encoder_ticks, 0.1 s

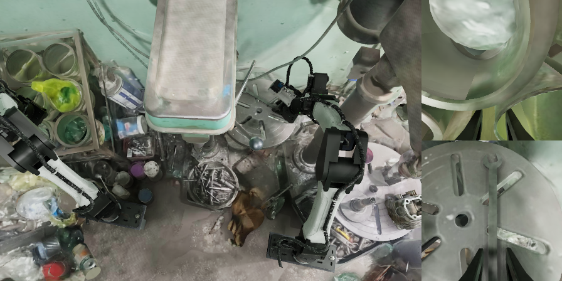R joints 6 127 88 -29 -34 -54, 474 -166 13, 25 59 -77, 92 -39 -1, 27. L joints 56 115 81 -40 15 -103, 273 646 32, 35 7 -93, 35 92 20, 28. Camera -70 -34 1041, 34 7 -94, 20 -98 0
2117,3494,3046,1719,1657,1433,27,2690,3358,2968,1588,2215,879,28

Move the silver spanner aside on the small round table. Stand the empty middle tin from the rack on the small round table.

2119,3499,3043,1722,1664,1435,26,2687,3360,2966,1593,2214,879,27
